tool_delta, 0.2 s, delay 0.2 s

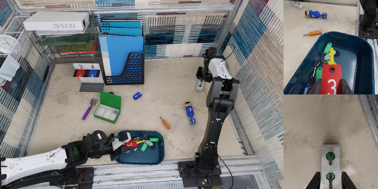R 380 822 670, 12 95 28, 92 0 -39, 35. L -61 776 245, 83 48 27, 31 0 -95, 30. Camera 889, 0 83 56, 100 0 0

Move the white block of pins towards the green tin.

R494500514500500500521 L500500500500500500470
